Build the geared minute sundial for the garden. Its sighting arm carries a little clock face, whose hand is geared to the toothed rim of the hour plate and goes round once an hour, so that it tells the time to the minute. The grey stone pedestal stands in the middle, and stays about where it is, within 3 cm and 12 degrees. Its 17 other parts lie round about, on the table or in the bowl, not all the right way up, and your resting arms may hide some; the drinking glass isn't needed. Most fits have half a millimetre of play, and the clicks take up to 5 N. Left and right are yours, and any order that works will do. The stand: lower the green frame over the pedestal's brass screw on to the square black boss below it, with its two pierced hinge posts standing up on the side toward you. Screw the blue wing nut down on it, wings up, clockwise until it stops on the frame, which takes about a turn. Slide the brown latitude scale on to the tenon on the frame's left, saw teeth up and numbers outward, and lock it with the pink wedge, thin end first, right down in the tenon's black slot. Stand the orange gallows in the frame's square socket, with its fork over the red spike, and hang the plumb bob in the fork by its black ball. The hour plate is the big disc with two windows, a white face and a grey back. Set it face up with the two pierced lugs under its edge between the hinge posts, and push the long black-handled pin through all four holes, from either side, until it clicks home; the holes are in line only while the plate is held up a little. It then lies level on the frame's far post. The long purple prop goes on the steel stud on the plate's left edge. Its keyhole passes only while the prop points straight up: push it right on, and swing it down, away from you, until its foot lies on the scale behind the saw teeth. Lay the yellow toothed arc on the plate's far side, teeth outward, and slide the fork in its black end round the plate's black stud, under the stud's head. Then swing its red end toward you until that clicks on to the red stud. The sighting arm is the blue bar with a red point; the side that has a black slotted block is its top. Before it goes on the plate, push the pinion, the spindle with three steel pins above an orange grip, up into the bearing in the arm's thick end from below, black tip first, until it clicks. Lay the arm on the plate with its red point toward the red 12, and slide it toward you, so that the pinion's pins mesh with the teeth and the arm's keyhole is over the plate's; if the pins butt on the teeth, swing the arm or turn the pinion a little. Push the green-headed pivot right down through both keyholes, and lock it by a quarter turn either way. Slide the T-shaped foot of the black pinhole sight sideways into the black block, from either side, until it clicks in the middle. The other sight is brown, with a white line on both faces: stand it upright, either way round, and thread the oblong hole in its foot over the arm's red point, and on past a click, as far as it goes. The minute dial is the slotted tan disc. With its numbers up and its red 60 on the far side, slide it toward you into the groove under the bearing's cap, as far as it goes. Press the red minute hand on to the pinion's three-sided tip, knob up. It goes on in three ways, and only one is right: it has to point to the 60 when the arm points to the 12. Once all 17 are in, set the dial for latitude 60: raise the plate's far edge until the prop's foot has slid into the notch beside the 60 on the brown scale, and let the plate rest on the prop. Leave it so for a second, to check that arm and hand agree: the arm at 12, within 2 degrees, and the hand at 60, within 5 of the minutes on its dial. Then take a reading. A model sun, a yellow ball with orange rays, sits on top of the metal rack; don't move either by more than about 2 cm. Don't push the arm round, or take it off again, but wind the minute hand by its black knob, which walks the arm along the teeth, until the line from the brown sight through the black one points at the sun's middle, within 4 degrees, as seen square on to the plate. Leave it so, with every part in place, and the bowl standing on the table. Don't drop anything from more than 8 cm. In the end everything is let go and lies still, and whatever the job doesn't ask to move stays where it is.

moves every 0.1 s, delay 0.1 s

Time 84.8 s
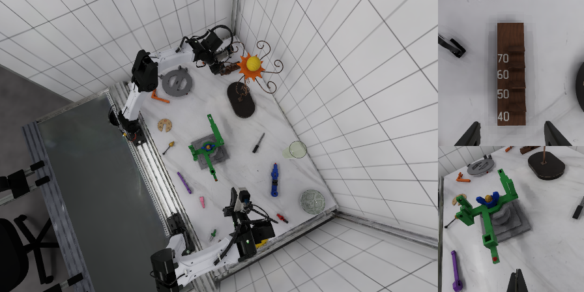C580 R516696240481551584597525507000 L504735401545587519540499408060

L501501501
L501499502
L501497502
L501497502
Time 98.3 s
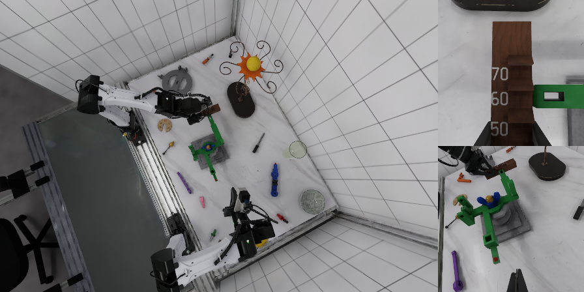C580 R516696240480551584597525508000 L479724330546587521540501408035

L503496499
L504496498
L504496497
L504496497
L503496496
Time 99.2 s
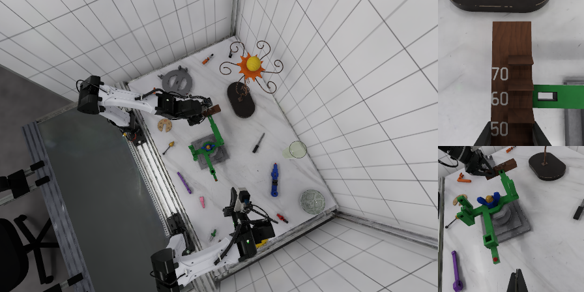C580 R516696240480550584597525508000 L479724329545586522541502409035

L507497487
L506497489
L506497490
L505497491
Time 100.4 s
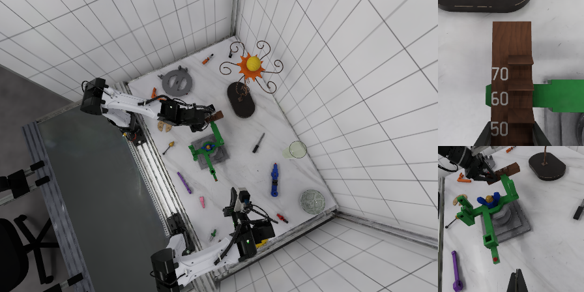C580 R516696240480550584597525508000 L483724320546586520540500408035

L504497493
L504497493
L504497494
L504497495
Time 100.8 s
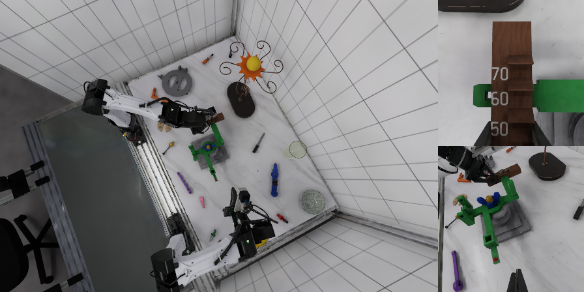C580 R516696240480550584597525508000 L484724318546586520540500408035

L503497496
L503497496
L504497494499501499490
L505496493
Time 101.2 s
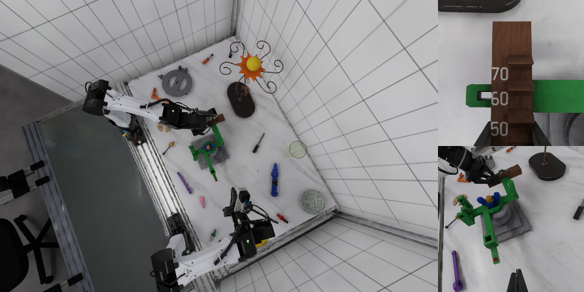C580 R516696240480550584597525508000 L484724317546586521540501409035

L506495490497503498490
L507495488497504497490
L509494485495505497490
L510494483495505496490
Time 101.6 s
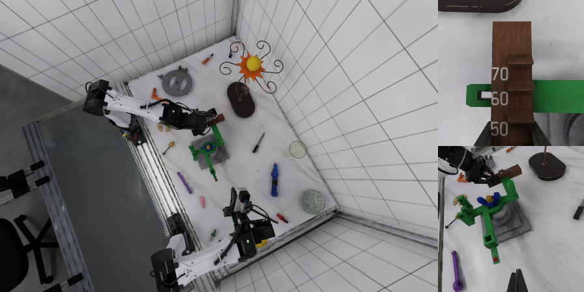C580 R516696240480550584597525508000 L484724317546586521541501409035

L511493481494506495490
L512492479494507495490
L513491476493507494490
L515490474492508494490
L516490471491509493490
L517489469490510493490
L518488466489511492490
L519487464489511492490
L520486461488512491490
L500500500500500500490
hold
hold
L501500497
L500500499
L500500500500500500490
L500500500500500500514
L500500500500500500510
L500500500500500500509
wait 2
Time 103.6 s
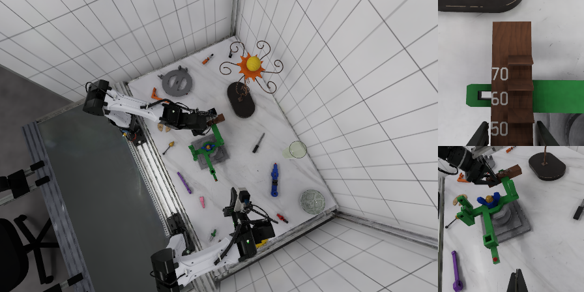C580 R516696240480550584597525508000 L484724317546586521541501409044

hold
R493509497492499498540 L494487497500501500500
R485517494483498497540 L487473493499502500500
R485517493484499497528 L488473494
R479518491480498496505 L486465498496508496500
R476520489477498495500 L483464503493514494500
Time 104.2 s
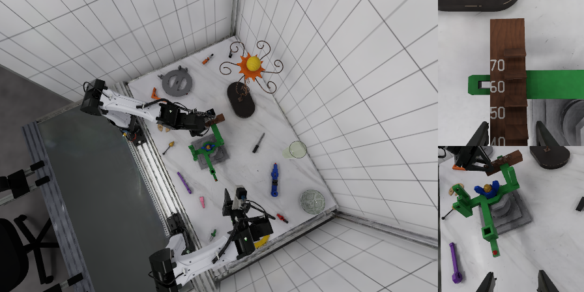C580 R513700239481561577597522507043 L482719315547586519538500408044

R473523488472497493500 L484464508491520491500
R472525487470497492500 L487465513491522489500
R474526484469497491500 L489468513491525488500
R476526482469498491500 L491469511490528486500
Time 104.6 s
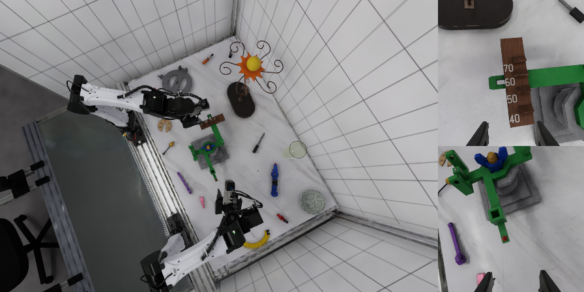C580 R505705239482579558598516509044 L478707321558581505525489404044

R478525482471499491500 L490466511490529485500
R480523482472500491500 L490461509491529483500
R487516483479501492500 L493468500493525486500
R488515483479501492500 L493470499492525487500
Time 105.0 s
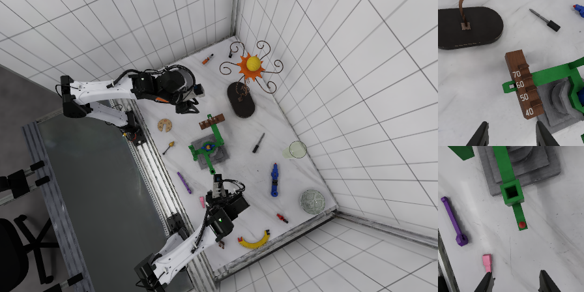C580 R497712237486592536599511511044 L476699330566574487506478403044

R486516483478500491500 L493470503491525487500
R482521484475498491500 L490467511490525485500
R480523484473498491500 L489468513489526485500
R482523482472499491500 L488467510488526484500
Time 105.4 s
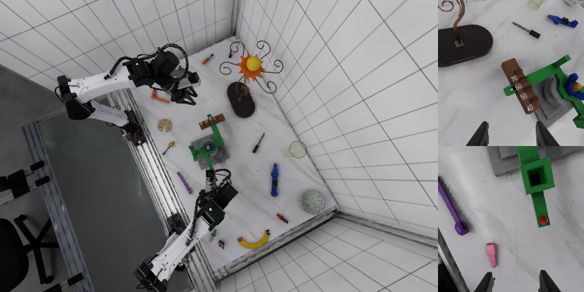C580 R491716236491598517599506515044 L474692338570565471487471405044

R483523482472499490500 L488465509488526484500
R483524481472499490500 L492470513490522485500
R484522480472499489500 L495475516492519487500
R491515482479501491500 L495483506493514490500
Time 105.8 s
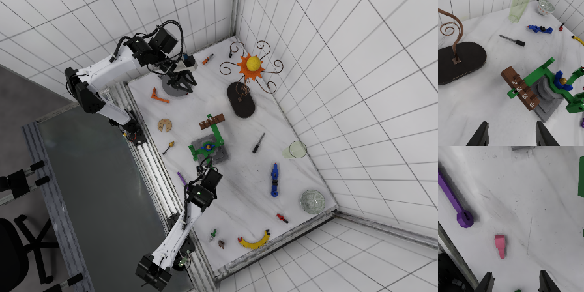C580 R484723235499600493598503520044 L474684348570555455468468411044

R492515482480500491500 L494488495494510493500
R490515483480499490500 L493489487495507495500
R492513484482498492500 L495488489495505495500
R492514485484498493500 L496488491496504495500
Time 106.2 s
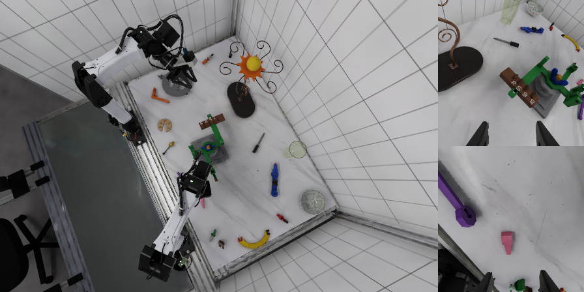C580 R479728233505597476597500523044 L473684348568553450462467414044

R496513485486499493500 L497488493496503495500
R496513485487498494500 L498488493496503495500
R496513486487497495500 L498488494496503495500
R499509487490498495500 L498488494496503495500
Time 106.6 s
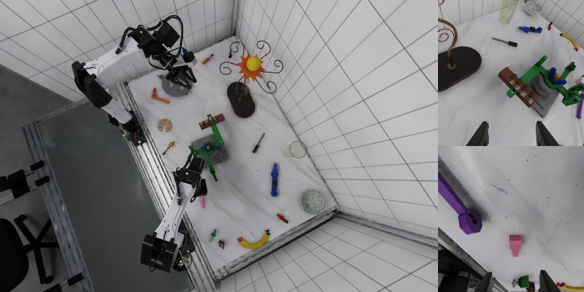C580 R477732232508594468597500524044 L473684348568553449462467414044

R502508490493498496500 L498488494496502495500
R503508492496498497500 L498489494496502495500
R505509494497497498500 L498489494496502496500
R505508494497497498500 L498489494496502496500
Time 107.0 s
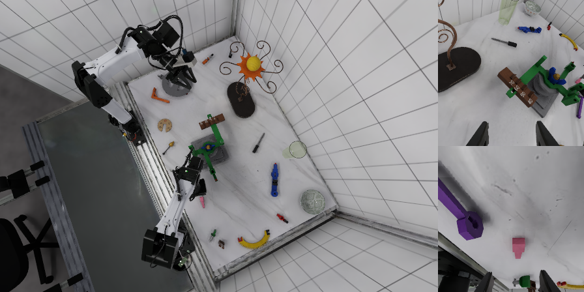C580 R476734232509594466597500524044 L473684348568553449461467414044

R505506493496497498500 L498489494496502496500
R505505491496498499500 L498489495496502496500
R505504490495498499500 L498489494496502496500
R504503490495498499500 L499490495496502496500
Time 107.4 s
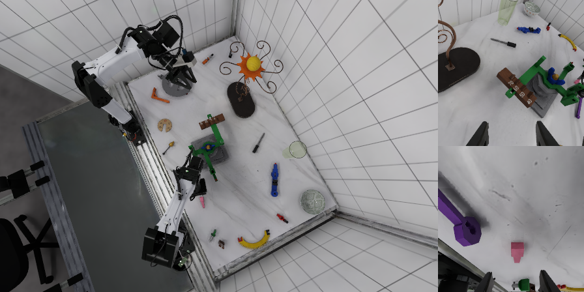C580 R477735232508594466597500524044 L473683348568552448461467414044

R503503491495497499500 L499491496497501496500
R502502491496497499500 L499492497497501496500
R502502491496497499500 L499492497497501497500
R502502492496497499500 L499492497497501497500
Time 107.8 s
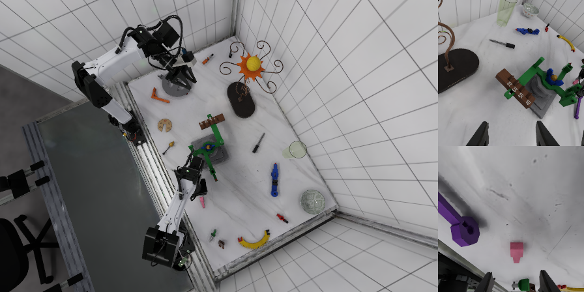C580 R477735232508594466597500524044 L473683347568551448460466415044

R502502492496497499500 L499492497498501497500
R502502492496497498500 L499492497498501497500
R502502492496498498500 L499492497498501497500
R502502491496498498500 L499492497498501497500
R503502491496498498500 L499492497498501497500
R502501491496498498500 L499493497498501497500
R502501492496498498500 L498494498498501497500
R502501491496498498500 L498495499
R502501492496498498500 L498497500
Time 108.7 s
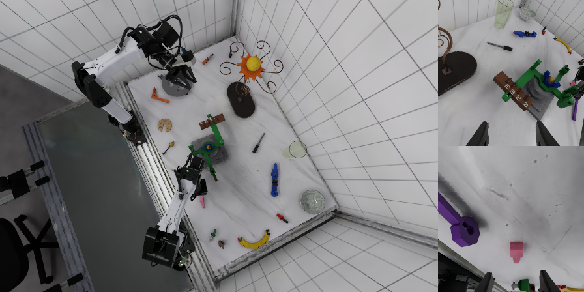C580 R477735232508594466597500524044 L473682347569549446459465416044

R502501491496498498500 L499498500
R502501491496498498500 L499498500
R502501491496498498500 L499498500
R502501491496498498500 L499498500
R502501492496498498500 L499498500
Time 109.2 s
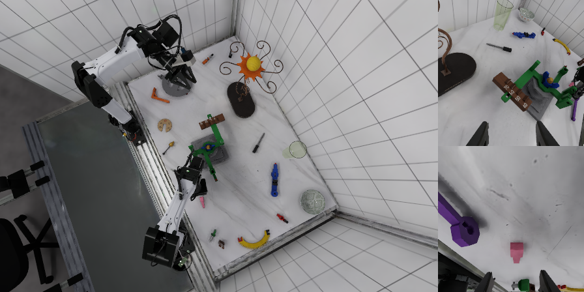C580 R477735231508594466597500524044 L473682347569548446459465416044

R503501493496498499500 L499498500
R502500495497498499500 L499498500
R502500495497498499500 L499498500
R501500495498498499500
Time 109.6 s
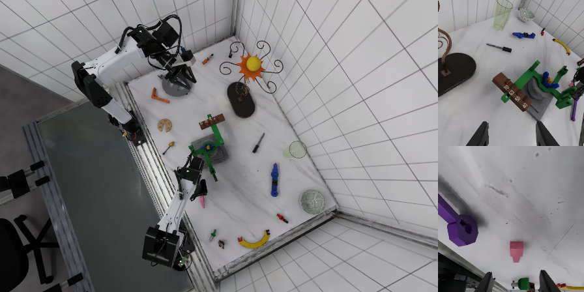C580 R478735231509593465597500525044 L473682347569548446458465416044

R501500495
R501500496
R502499497
R502499497
R504505497
R507511497501498498500
R507517494
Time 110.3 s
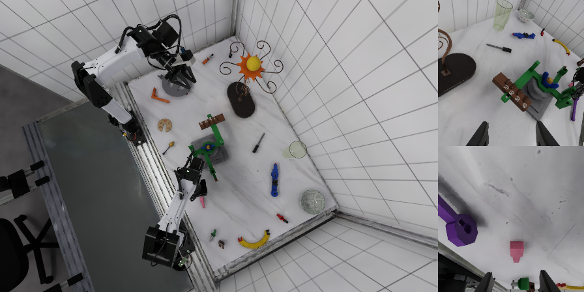C580 R478737230509593464597500525044 L472682347569548446458465416044

R507519494
R506516497
R506513499
R505511498
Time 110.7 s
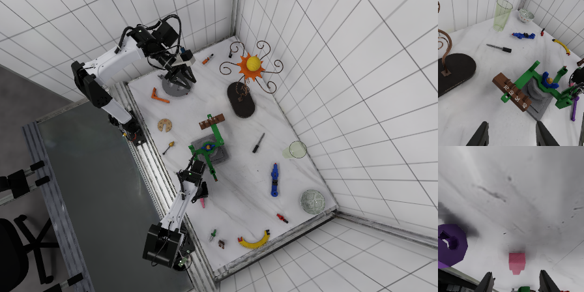C580 R478742228510593465597499525044 L472681347569548446458465416044

R504510496499499499500
R503509495
R503507495
R502506494498499500500
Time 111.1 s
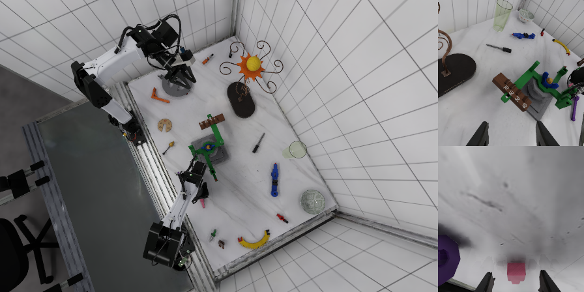C580 R479744227510593465597499525044 L472681347569548446458466416044

R502505493
R502504494
R502503495
R502502497
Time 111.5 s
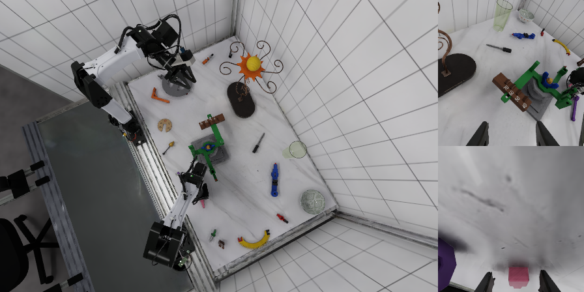C580 R479745226509593464597500525044 L472681347569548446458466416044

R502501498
R502501498
R502500498
R502500498
R501500498
R501500498
R501500498
R501500498
R501500498
hold
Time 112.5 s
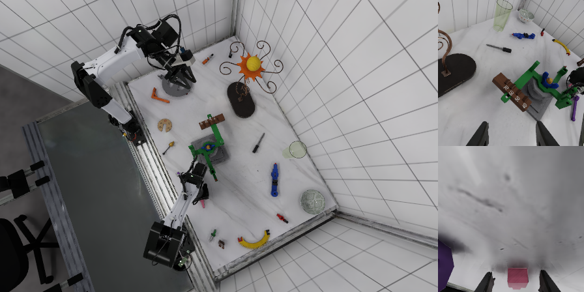C580 R479746225510593464597499525044 L472681347569548446458466416044

hold
R500500499499500500460
R500500499499500500460
R500500499499500500479
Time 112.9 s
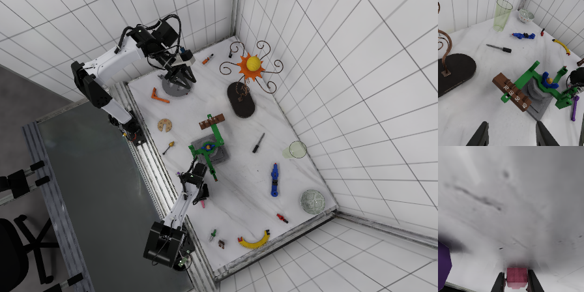C580 R479746225510593464597499526018 L472681347569548446458466416044

R500500499499500500483
R500500499499500500483
R500500499499500500483
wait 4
R499483497
R497467494498501501490
R496450503502504500490
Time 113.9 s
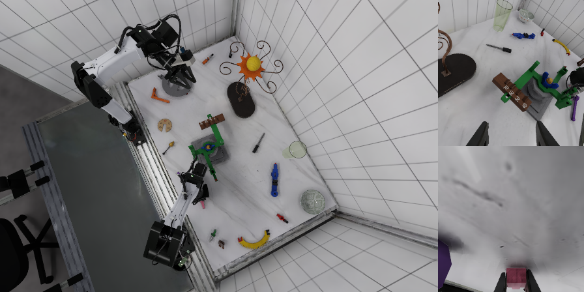C580 R479744224510591461597501526018 L472681347569548446458466416044

R494438513508507498490
R496435524514511495490
R497437530517514494490
R499446535519516493490
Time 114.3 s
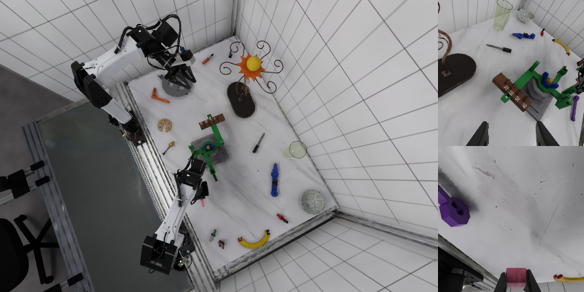C580 R480726232513595471598492520018 L472681347569548446458466416044

R501453539520518492490
R504457540521518491490
R506459543522518490490
R508463545522518490490
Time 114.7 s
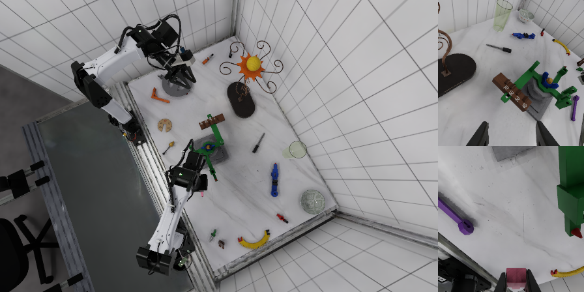C580 R482712245519598489598481502018 L472681347569548446458466416044

R508467547523518490490
R509468549524518490490
R509467551526518489490
R510466553528518489490
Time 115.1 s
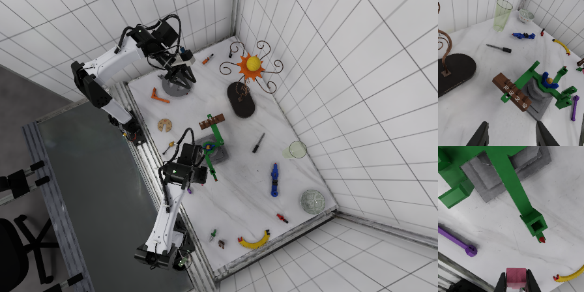C580 R484704257527596502595474485018 L472681347569548446458466416044

R510467553528518489490
R509473541523515491490
R509473543524515491490
R509472545525516491490
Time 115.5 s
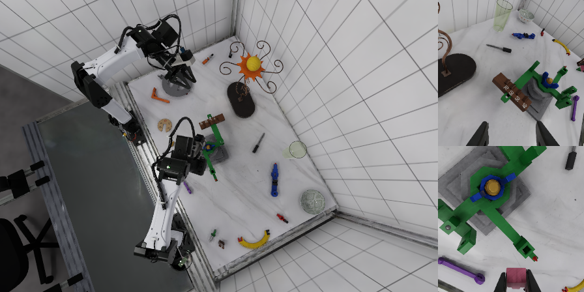C580 R485699268536592514590469468018 L472681347569548446458466416044

R510468553528517490490
R510467556530518489490
R510467555531518489490
R510468554532518489490
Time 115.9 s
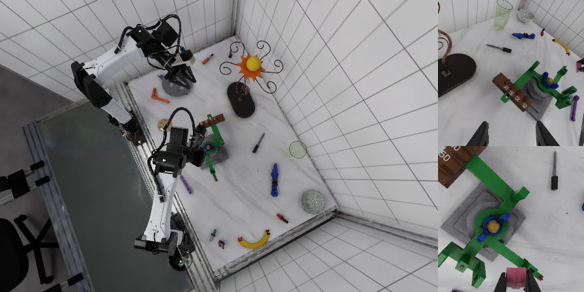C580 R487694281547585524582469451018 L472681347569548446458466416044

R511468554533519489490
R511467554533519489490
R511468554534519489490
R510469553534519489490
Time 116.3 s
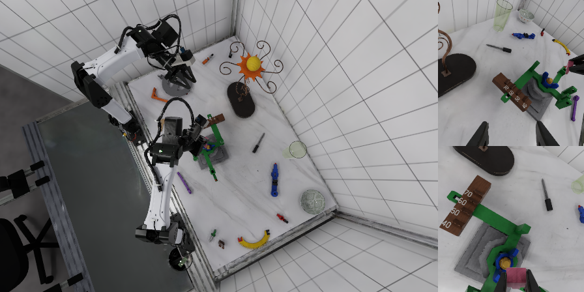C580 R488692296560573533569473433018 L472681347569548446458466416044

R509471552535519489490
R509471552535519489490
R508474551535519490490
R508476551536519490490
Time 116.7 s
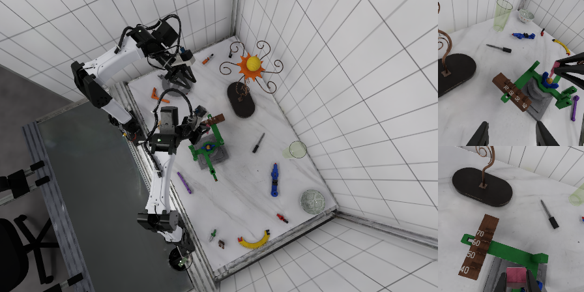C580 R490692308571560537558481421018 L472681347569548446458466416044

R506484549535518490490
R504490547534517491490
R503487535529513493490
R501491525524510495490
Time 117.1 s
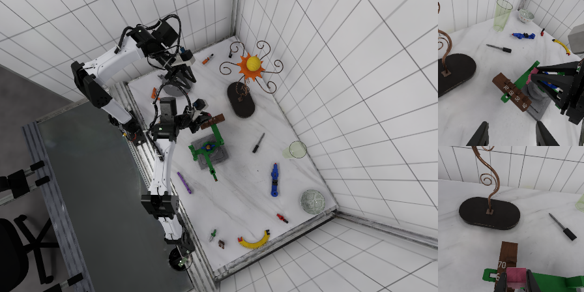C580 R490698321580547537546492411018 L472681347569548446458466416044

R501491517520508496490
R500494514517506497490
R499501513514505498490
R498505511511504498490
